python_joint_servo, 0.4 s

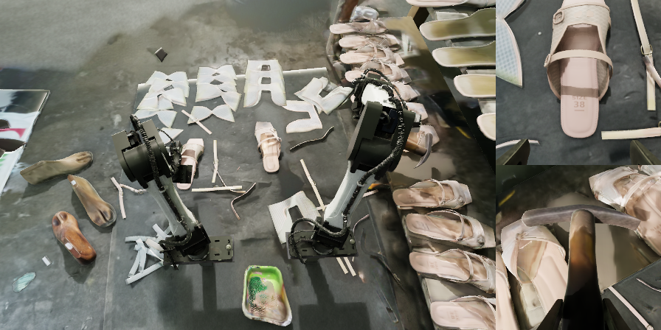R joints -21 111 82 -59 50 97, 294 -439 312, -26 -72 -64, -89 44 -14, 34. L joints 27 114 34 14 16 33, 311 288 110, 47 -7 -88, -16 -99 0, 84. Camera -176 44 1056, 47 -2 -88, -4 -100 0
right.servo_j([-0.372, 1.942, 1.436, -1.023, 0.871, 1.695])
right.gripper.move(0.034)
left.servo_j([0.467, 1.992, 0.594, 0.242, 0.281, 0.568])
left.gripper.move(0.084)

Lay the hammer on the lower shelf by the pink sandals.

right.servo_j([-0.370, 1.954, 1.450, -1.177, 0.948, 1.703])
right.gripper.move(0.000)
left.servo_j([0.465, 1.997, 0.598, 0.242, 0.298, 0.568])
